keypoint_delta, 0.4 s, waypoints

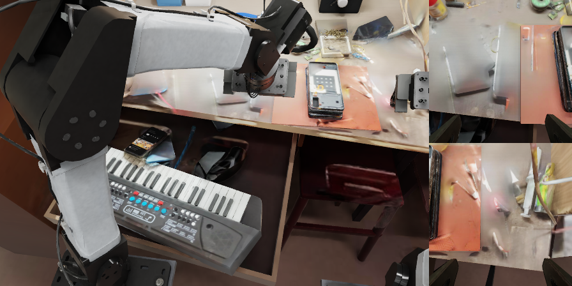R 371 470 413, 7 86 51, 99 0 -14, 91. L 61 459 479, 8 80 59, 99 0 -14, 91. Camera 560, -6 81 58, 100 8 0

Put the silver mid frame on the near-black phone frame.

R500500500495501500504500499 L478487498507495503498497505
